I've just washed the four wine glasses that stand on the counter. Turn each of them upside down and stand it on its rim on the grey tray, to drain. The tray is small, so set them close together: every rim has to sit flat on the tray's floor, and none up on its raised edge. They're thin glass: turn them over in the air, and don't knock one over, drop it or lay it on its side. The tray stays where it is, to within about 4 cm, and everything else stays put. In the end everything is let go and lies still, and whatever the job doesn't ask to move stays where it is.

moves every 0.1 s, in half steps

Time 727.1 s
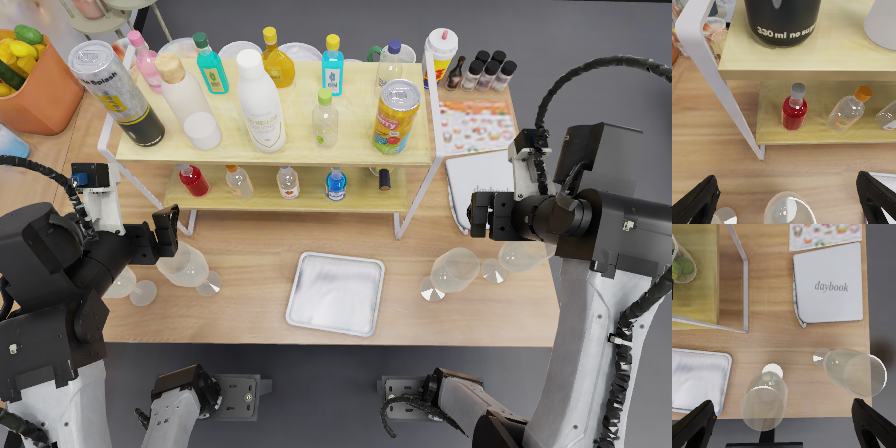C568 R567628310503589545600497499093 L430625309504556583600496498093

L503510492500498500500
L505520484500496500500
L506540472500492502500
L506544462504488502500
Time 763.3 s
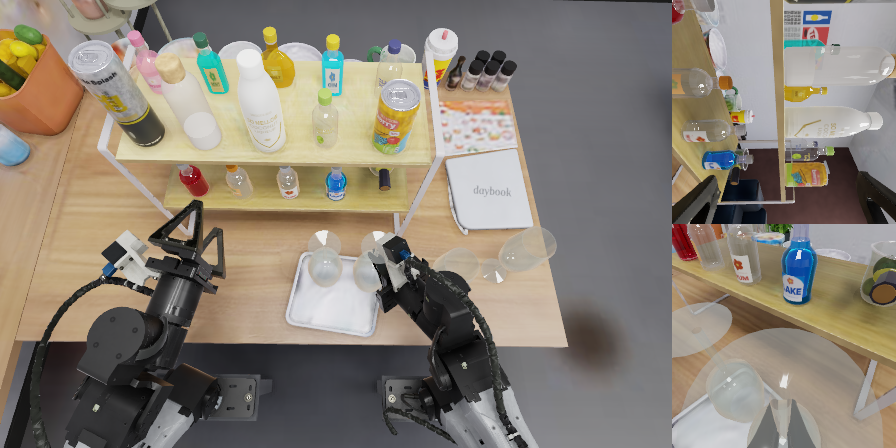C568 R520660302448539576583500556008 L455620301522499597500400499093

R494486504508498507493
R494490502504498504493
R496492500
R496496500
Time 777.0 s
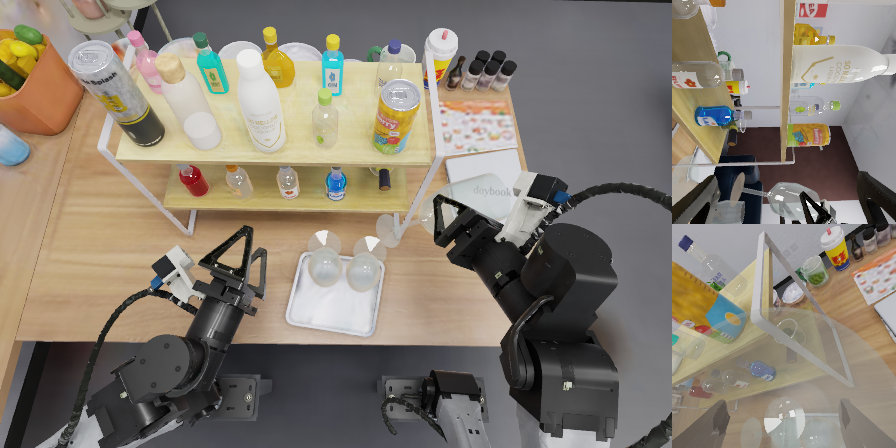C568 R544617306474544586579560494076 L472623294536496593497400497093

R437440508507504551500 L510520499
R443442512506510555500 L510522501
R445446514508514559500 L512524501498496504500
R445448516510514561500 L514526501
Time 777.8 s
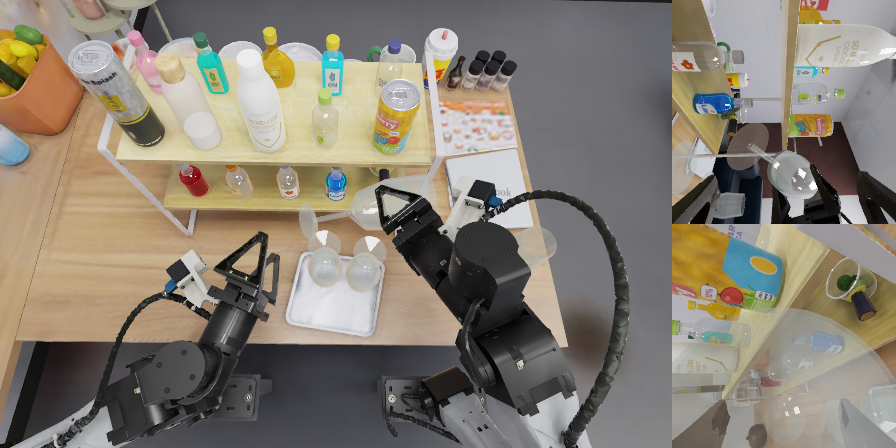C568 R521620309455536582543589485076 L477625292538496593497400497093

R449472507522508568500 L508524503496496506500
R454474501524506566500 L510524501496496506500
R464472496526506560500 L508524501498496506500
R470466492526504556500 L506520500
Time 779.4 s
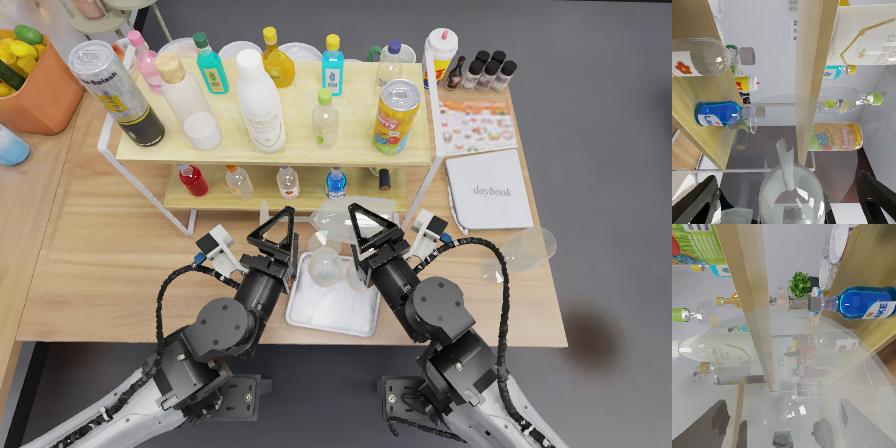C568 R510628306446505584503600495076 L484629304536501593502400500093

R500482500506502506500 L509480515502502494500
R500492500 L505480510
L502482506502502496463
L500482504502502496463
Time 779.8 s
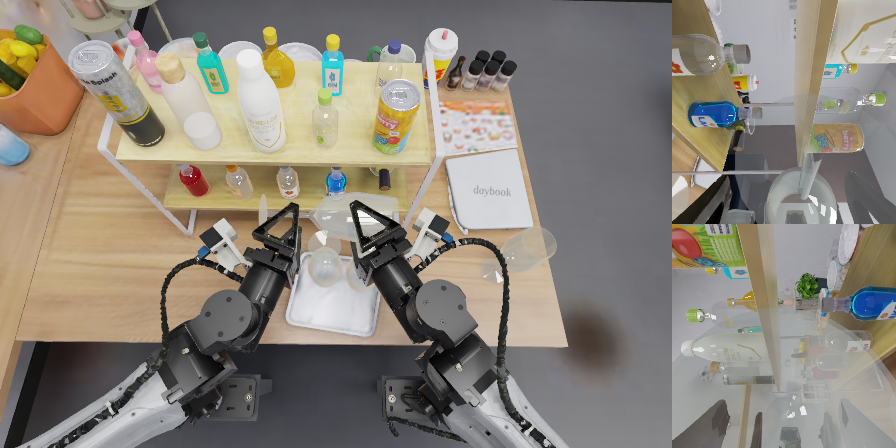C568 R510626306447502585500600498076 L485628305537501593502400500067

R500504500 L500484502502500496479
R500504500 L500490502
R500504500 L498492502
R500504500 L498492500
L498492500
L498492502
R500504500 L498494502
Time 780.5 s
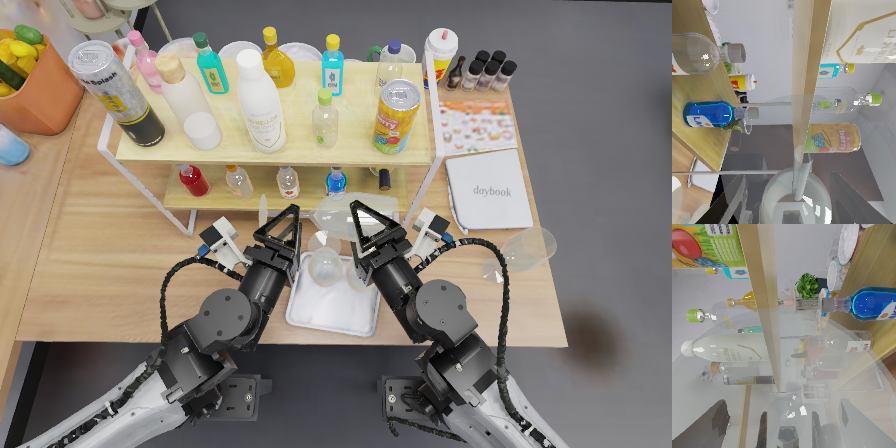C568 R510626306447502585500600498076 L485627306537500593501400500057

L498494502
hold
hold
hold
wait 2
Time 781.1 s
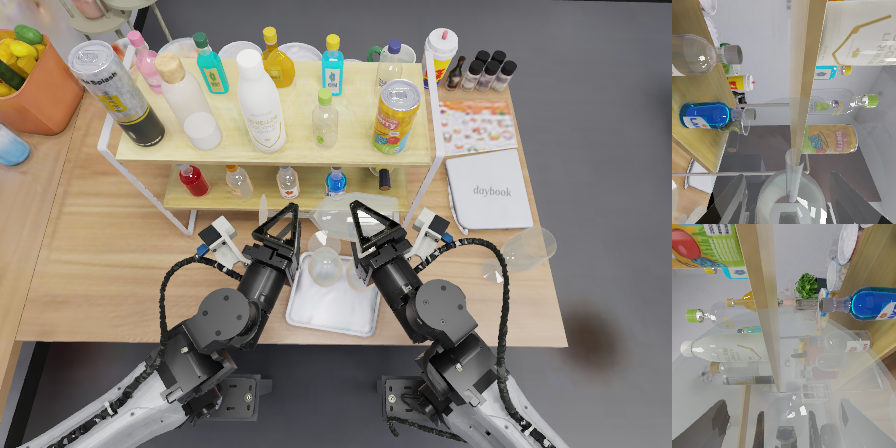C568 R510626306447502585500600497076 L485627306536500593500400499057

hold
hold
hold
hold
L504500500500502500537
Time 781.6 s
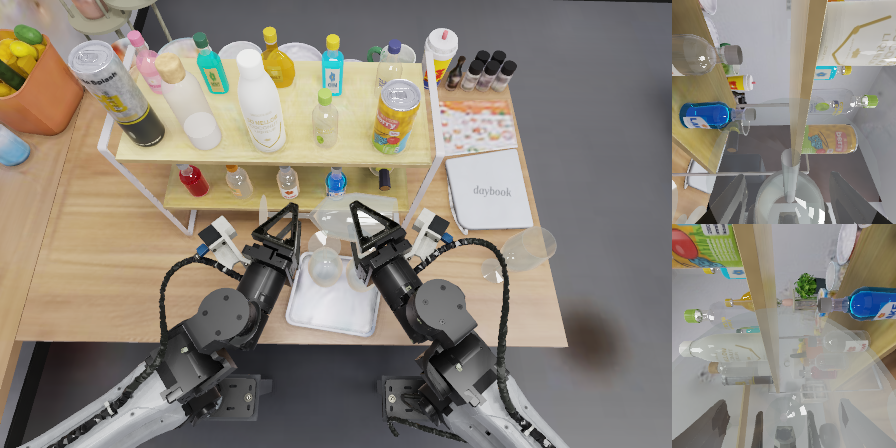C568 R510626306447503585501600497076 L485627306536500593500400500064

L506498502500504498537
L508496505502504498521
L508494507502506498500
L510494505502506498500
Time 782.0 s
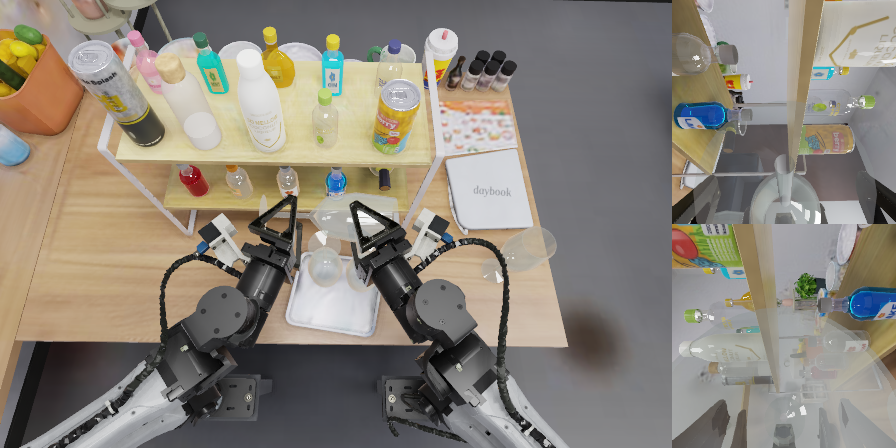C568 R510626306447503585501600497076 L485626307537499593499400499092

L510496503502506498500
L508496499502504498464
L506498498500504498464
L504500498500502500479
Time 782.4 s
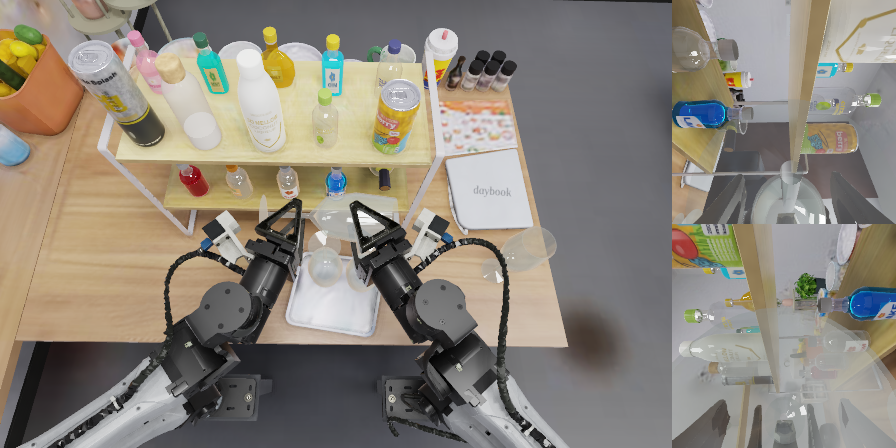C568 R510626306447503585501600497076 L486626308539499592499400499058

hold
hold
hold
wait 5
L500498500500500500460
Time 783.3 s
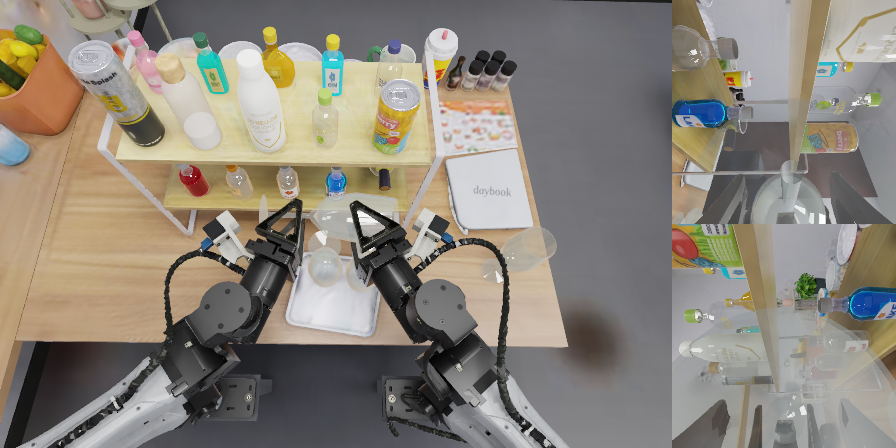C568 R510626306447503585500600497076 L486626307539499592499400499048

L500498502500500500460
L500498502500500500461
L500502500500500500482
L500500500500500500493
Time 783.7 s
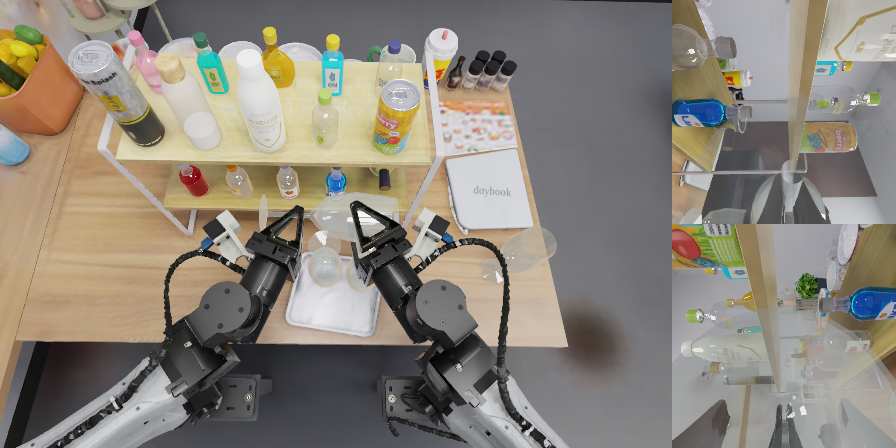C568 R510626306447502585500600497076 L487626307539499592499400499008

L500502500500500500493
L500500500500500500493
hold
R498506500500500498518 L500496500
R498510500500500498518 L500490500
R505516490500500498513 L500482500
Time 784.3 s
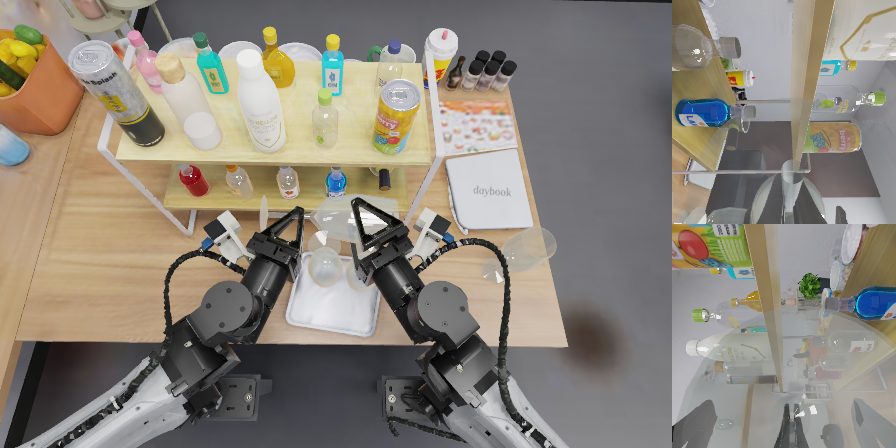C568 R510625306447501585499600499093 L487627307539500592500400500008

R511526483 L500472500
R526528472497502492500 L500466500
R534530468495504486500 L498460502504498494493
R551534479490510471500 L496466502504498496493
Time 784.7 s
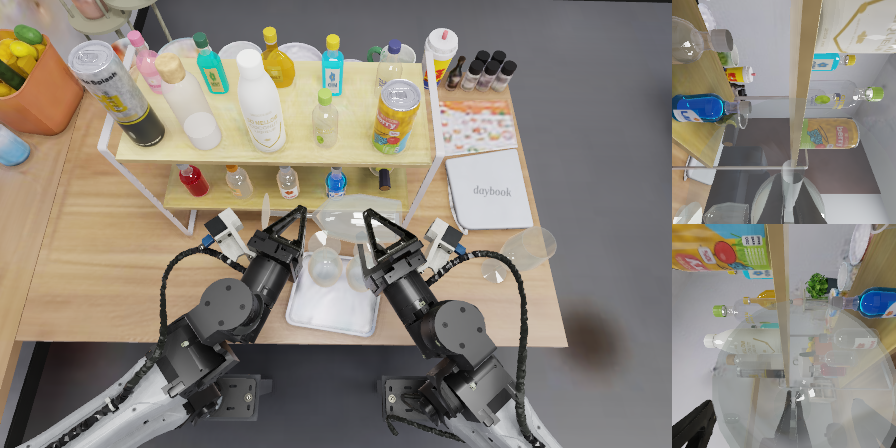C568 R515622301447495585497600504093 L488625307541501591501400501008

R565542492485514459500 L494474502504496496493
R576544503479520449500 L496484496504500500493
R578540503476518442500 L499484488506502504493
R576540497474516440500 L506486474509508513493
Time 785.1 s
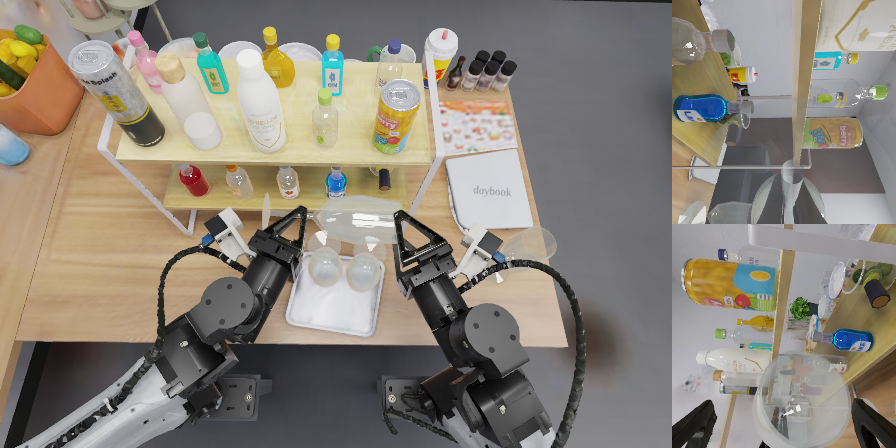C568 R528622301460506591516599500093 L488626307542503591505400502008

R577540493474516440500 L509492460509512521493
R569554490470512440500 L516494447512518529493
R565568492466512440500 L518498441514520533493
R564578496464512442500 L518504441515522539493
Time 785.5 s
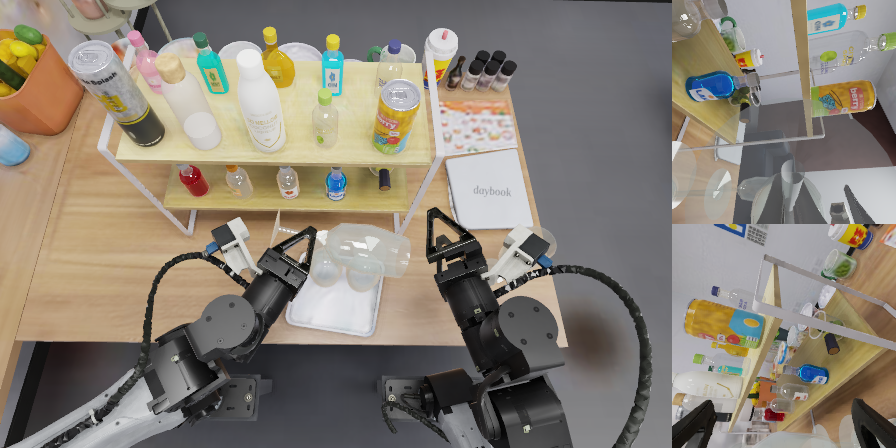C568 R541622301476519595540591491093 L492627298552508585521402497008

R562582500464510442500 L518510443517522541493
R564584500464510444500 L513512449517522543493
R566580500464510444500 L513512453519522541493
R569574494463508445500 L515514461521520541493
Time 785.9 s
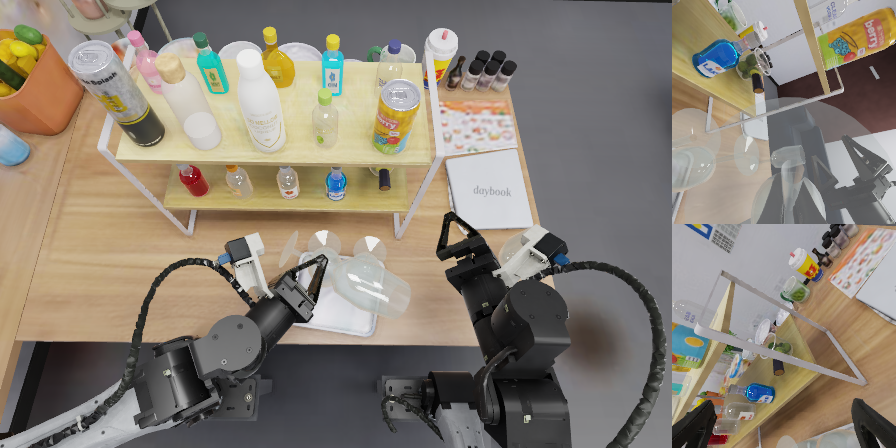C568 R553630302494534594560576476093 L496631290562517577542410486008

R573570491463508447500 L516512467523520540493
R573566487463508451500 L518512475525520540493
R569562484465506454500 L519514481525520540493
R563556484465504458500 L521516487527520540493
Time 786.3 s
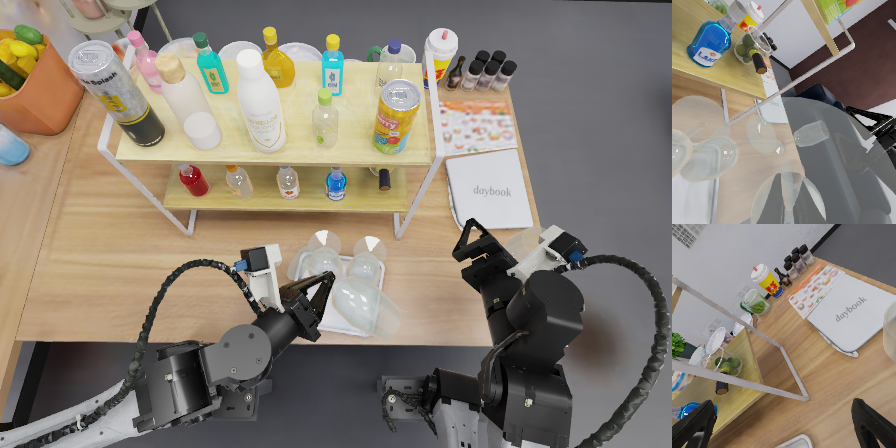C568 R566636301512544589574556462093 L499635285566524571558424472008

R561554484467502458500 L523516487529522540493
R557552486466502462500 L523512489532522538493
R553552485468502464500 L523512489534522538493
R549552487468502468500 L523512491536522538493
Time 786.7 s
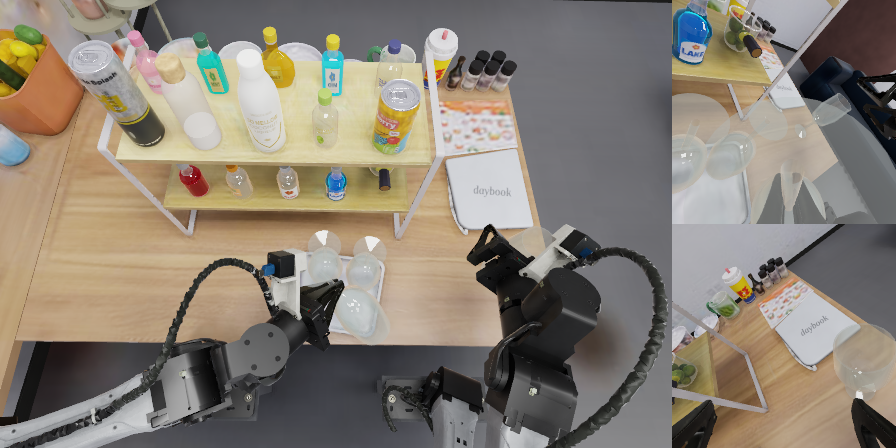C568 R575638300525548584582537455093 L503640283568532566569443456008

R549554487470504470500 L519510491538520537493
R549552487472504472500 L519510491538520537493
R549550487472506474500 L518512493540520535493
R545544489473506476500 L514514495540518533493
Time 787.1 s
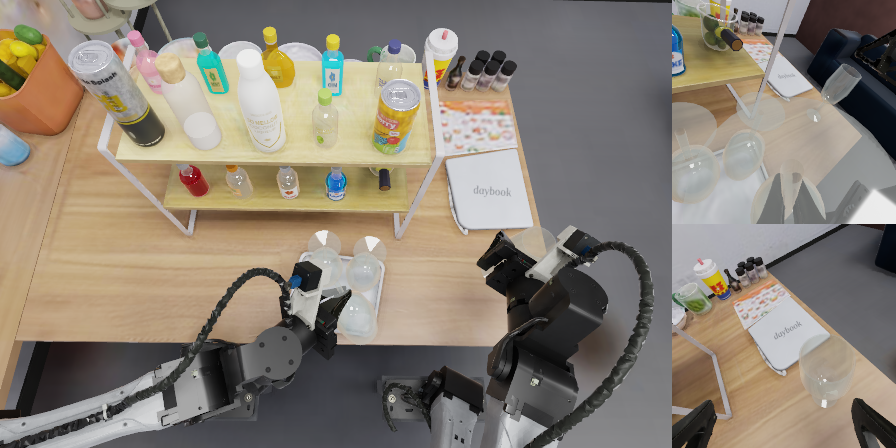C568 R582642299535550579584520450093 L506644281569536563572466439008

R541542491475504480500 L514514497538518531493
R537546488477504482500 L514516499536516526493
R535546488477506484500 L514518503535514522493
R529546492479504489500 L514524507531512516493
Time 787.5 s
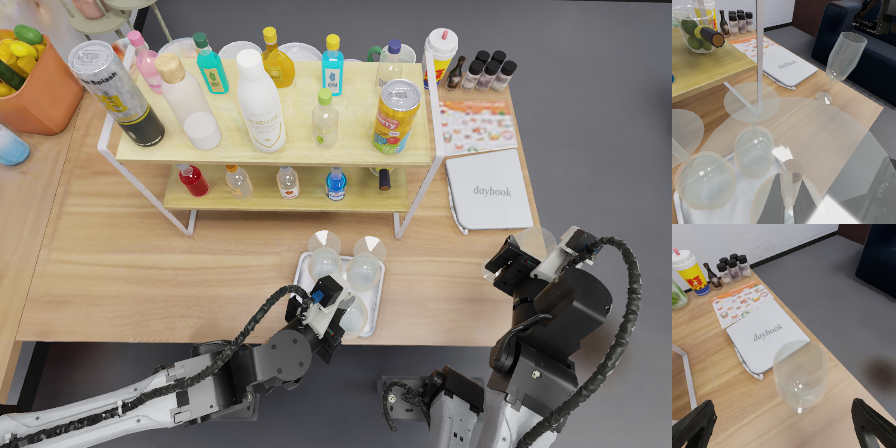C568 R587644298542550575585508448093 L508649280569540561569488429008

R524544494480504493500 L511524509525510512493
R520544495482504497500 L511514509522506505493
R512542495486502499500 L511506509516504497493
R508540497488502501500 L509498511512502493493
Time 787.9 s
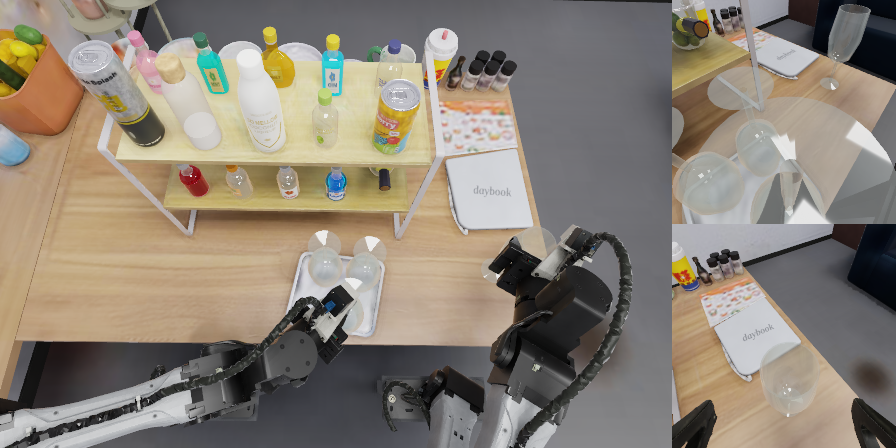C568 R590646299545550574585502447093 L510656279569541560566499425008

R506540496488502503500 L507498511511500491493
R504538496488502505500 L507498512509498491493
R504536496488502505500 L505498512509498491493
R504538494488504507500 L503500512507496490493
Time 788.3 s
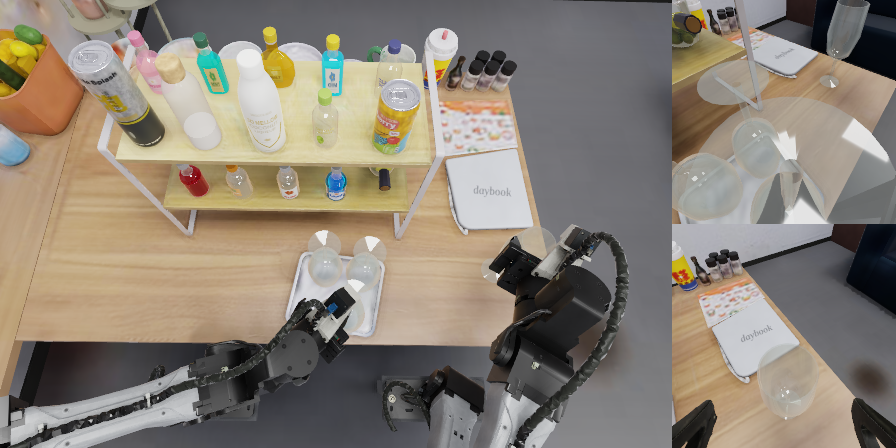C568 R590646299545550574585501447093 L510658280570541559565500424008

R502540494488504507500 L503498512507496490493
R503538492488504507500 L503492512507496490493
R501538492488504507500 L501488512507496490493
R501536492488502507500 L501484510507496490493
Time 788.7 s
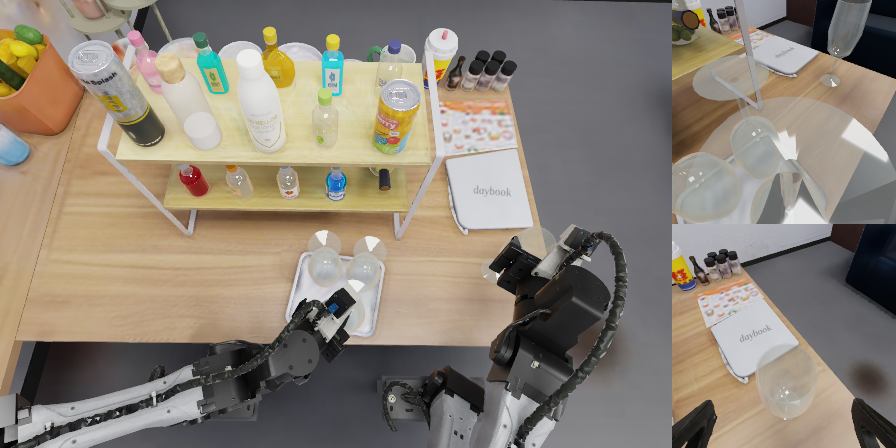C568 R591647299546550574585501447093 L511660280570540559565500424008

R501536492488502507500 L499484510505496490493
R500532494489502507500 L499486508505496492493
R498524494492502505500 L499486508505498492493
R498516494494502504500 L499486508505498492493
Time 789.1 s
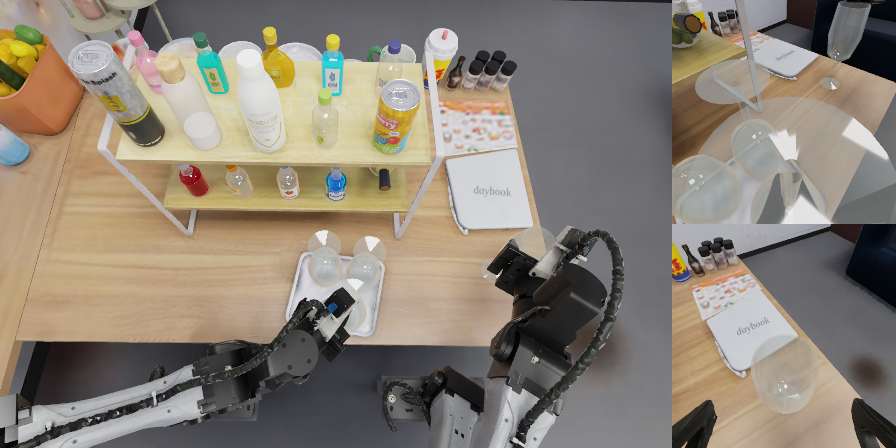C568 R591650299545554571584500446093 L511659280570539560565500424008

R498508494 L500488506504498494493
R498504496 L500490502
L500492502
L498496502
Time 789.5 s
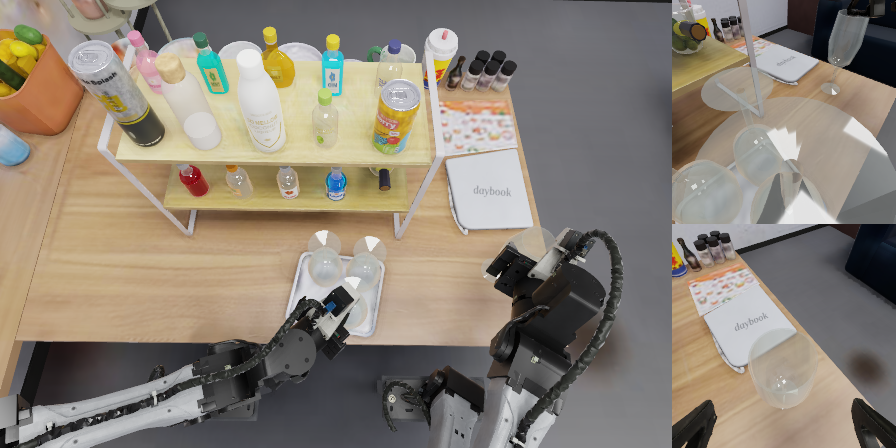C568 R591652298545555570584500446093 L511658281571536561566499424008

hold
hold
hold
hold
R503510508 L500504504
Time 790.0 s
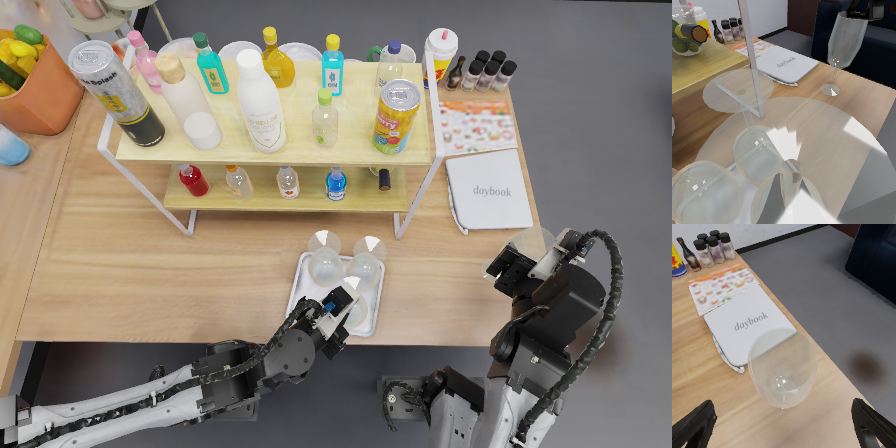C568 R591652298545556570584500446093 L511658281571536561566499424008

R509522515 L502508506
R516538525 L501514508
R522548533 L505520508498498502493
R523546540508500497500 L508526507
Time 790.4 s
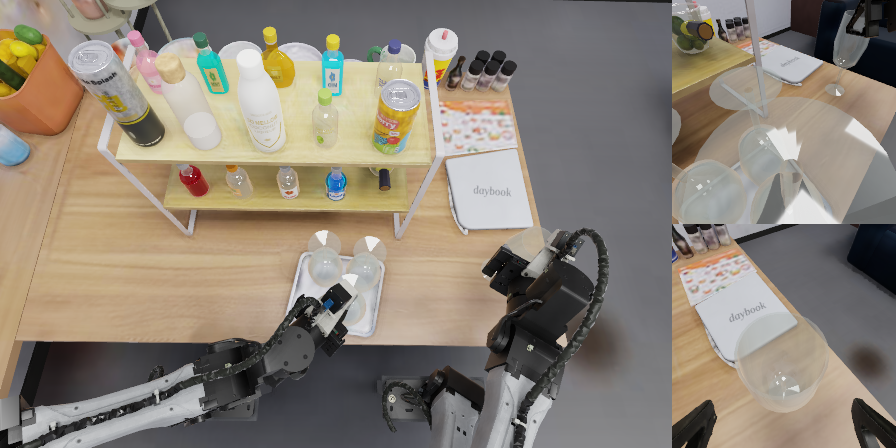C568 R592661300544560567584500445093 L510659283569536562567500426008

R523534540510500495500 L508526503
R522514535512500493500 L506520502
R520500533514500493500 L506516502
R518496529514500493500 L508514501
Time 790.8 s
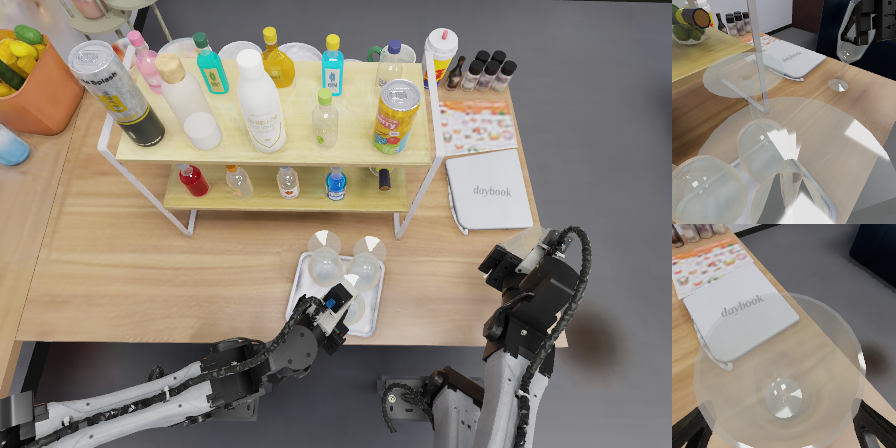C568 R595669304544560567584500445093 L510662283569537563567500426008

R516500527512500495500 L508514501
R513502523510500497500 L506514498
R509494519508500497500 L506510498
R507494516508500497500 L506510496
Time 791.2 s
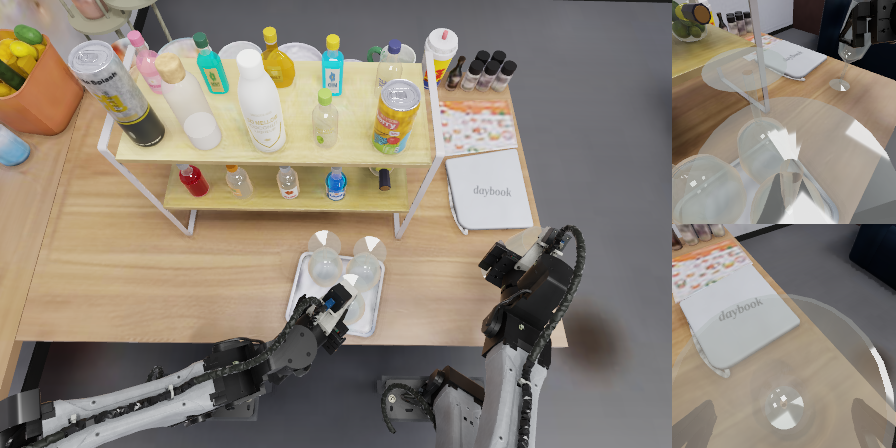C568 R596671306544558568584500445093 L510663284569536563568500426008

R507498514508498497500 L508512497
R509506515506500496500 L506516496
R507504512 L506516496
R505498512 L506514496
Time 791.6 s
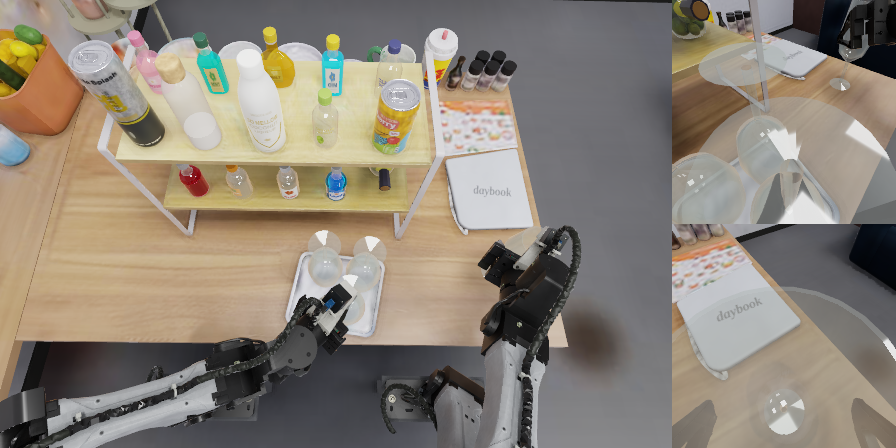C568 R596673307545558568584500445093 L510664284569536563568500426008

R507492512506500496500 L506512496
R505494510 L506510496
R505496508 L506510496
R504494506 L506508496
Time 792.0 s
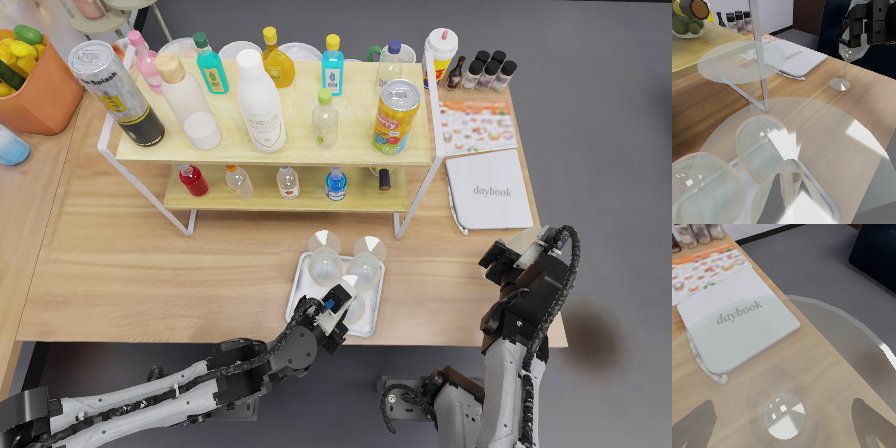C568 R597672308545557569584500445093 L510665284569536563568500426008

R504494506 L506508496
R504494506 L504508496
R504494504 L504504496
R504496504
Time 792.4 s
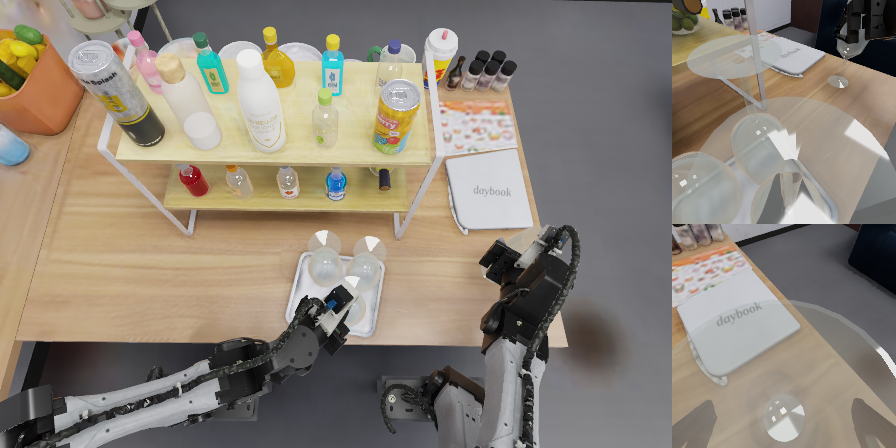C568 R597672308545556569584500445093 L511666283569537562567499426008

R502496504
hold
hold
hold
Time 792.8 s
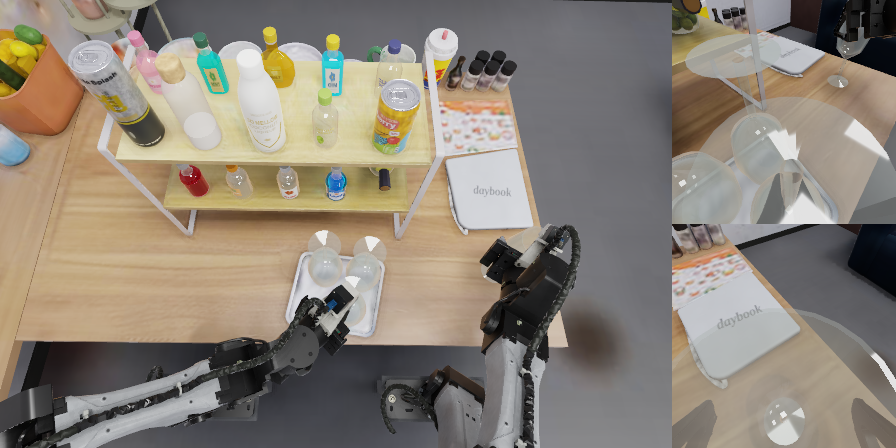C568 R597672308546555570584500445093 L511666283569537562567499426008

hold
R498500498500500502476 L500504500500500502535
R500500498500500500476 L500508500500500502535
R498498500500498500487 L492512493500500502525
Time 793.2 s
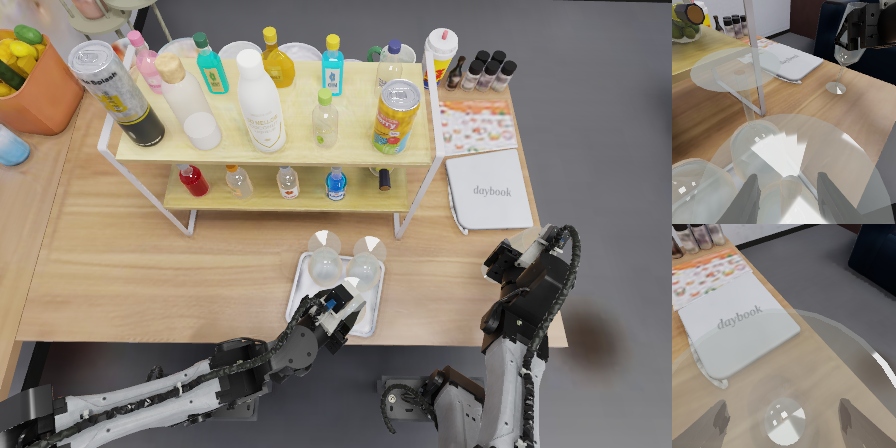C568 R597672308546555570584501445075 L512664284571533562567498426041

R498498500500498500494 L483524487497500508500
R498482500500498500494 L466530476493498508500
R498466500498498500494 L452530467491496507500
R488440507498498502504 L436536462482488501500
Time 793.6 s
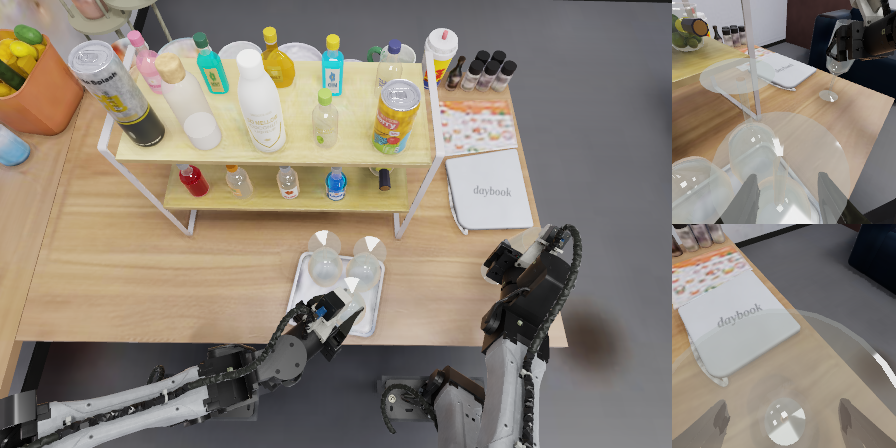C568 R597672308545556569584501445075 L510661281573529562565495425041

R479414517 L428550463474482496500
R483416519506500498500 L437562476476482502500
R468410526510500499500 L443568488474480502500
R458416525510504501500 L448564495472478500500
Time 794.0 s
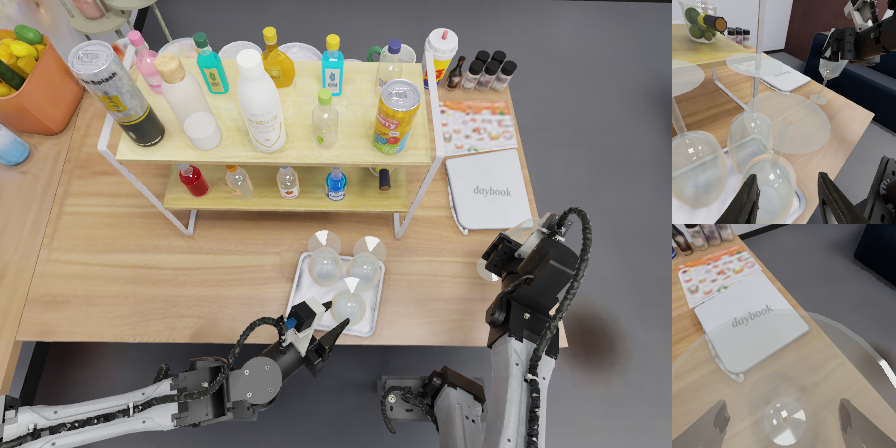C568 R592665310541561568585501447075 L503660275574524563567478429041

R450416529510504501500 L450564493472480500500
R446412529514506501500 L452558493472480496500
R446414523516508501500 L454554497470478492500
R455424517516510501500 L458552501474480494500
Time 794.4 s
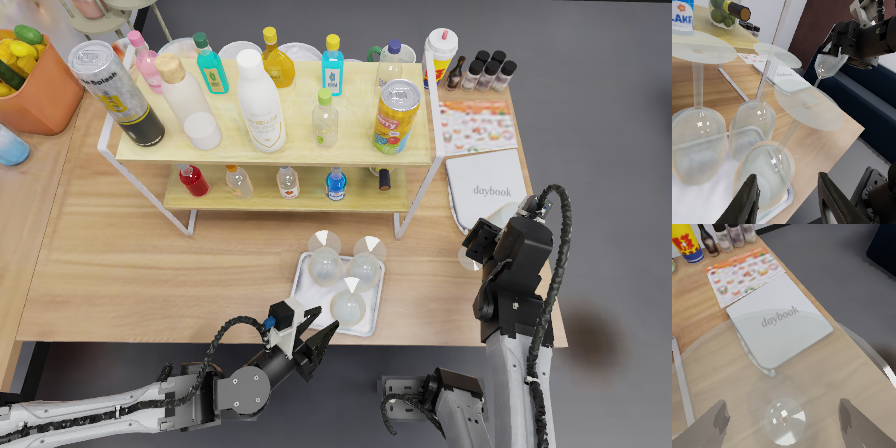C568 R580658314537562569587503450075 L498661274573521565567461437041

R455418511518510501500 L462550504474480494500
R456412505520512503500 L462544505476480494500
R452406505522510503500 L466538506476482492500
R458394495524510508500 L467530508478482493500
